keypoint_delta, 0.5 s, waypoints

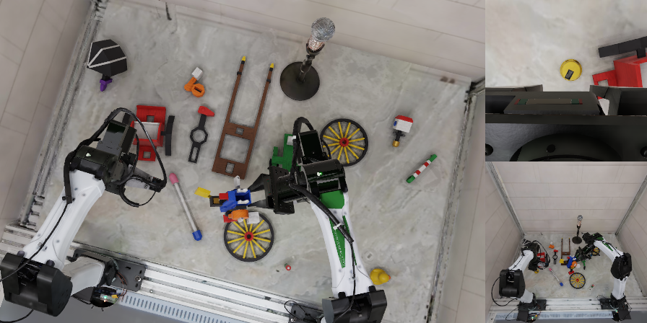R 22 929 39, -77 61 -18, -10 17 98, 32. L -314 1032 107, -13 99 4, 31 1 95, 56. Camera 1139, 0 99 13, 100 0 0

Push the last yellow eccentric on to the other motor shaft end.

R497469474546556536518516498 L477550519525503495534503483
